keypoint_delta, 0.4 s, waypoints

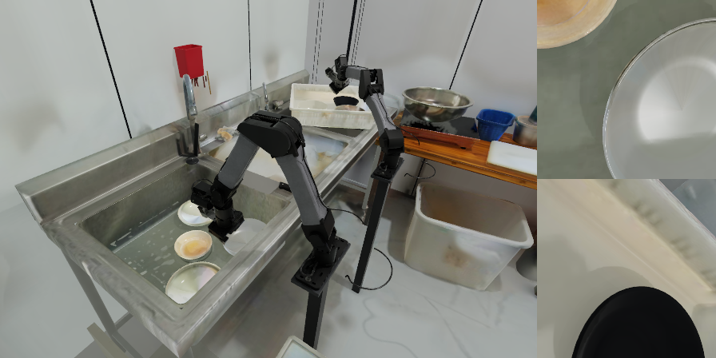R 412 494 1736, 9 59 80, 79 -54 30, 47. L -137 700 722, -3 95 30, 58 -23 78, 56. Camera 707, 0 55 84, 100 0 0

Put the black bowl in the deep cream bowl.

R496558512498515483505514492 L500500500503499504497501497
